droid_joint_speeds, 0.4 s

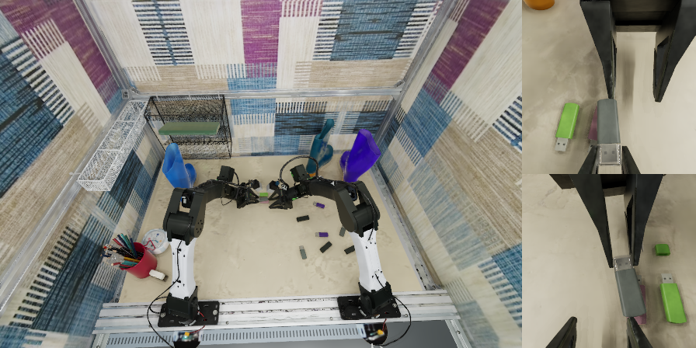R joints 21 131 90 -21 -51 -54, 416 1 42, -3 83 -56, 100 0 -5, 40. L joints -14 125 82 -20 48 59, 433 69 48, 11 -80 -59, -99 -11 -3, 17. Camera -120 53 896, 64 -1 -77, -3 -100 -1

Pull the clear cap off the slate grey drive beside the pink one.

[0.03, 0.07, 0.00, 0.11, 0.02, 0.05, 0.57, 0.00, 0.10, 0.07, -0.01, 0.02, 0.05, 0.98]
